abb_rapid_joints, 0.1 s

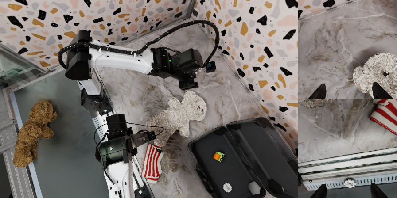R joints 79 99 82 -70 -1 91, 63 16 121, 1 5 -100, -22 -98 -5, 58. L joints -22 100 78 -25 -1 0, 446 120 170, 65 -26 -72, -38 -93 0, 60. Camera 155 0 750, 11 22 -97, 89 -45 0
T_ROB_R: MoveAbsJ [78.9,99.1,82.0,-69.7,-0.8,91.2], vmax, fine, tool0;
T_ROB_R: g_MoveTo 58.5;
T_ROB_L: MoveAbsJ [-22.4,99.9,78.5,-24.8,-1.0,0.1], vmax, fine, tool0;
T_ROB_L: g_MoveTo 59.9;

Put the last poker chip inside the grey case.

T_ROB_R: MoveAbsJ [85.5,101.9,82.1,-68.5,-0.5,93.9], vmax, fine, tool0;
T_ROB_R: g_MoveTo 59.3;
T_ROB_L: MoveAbsJ [-22.4,99.8,78.5,-24.8,-1.0,0.1], vmax, fine, tool0;
T_ROB_L: g_MoveTo 60.3;
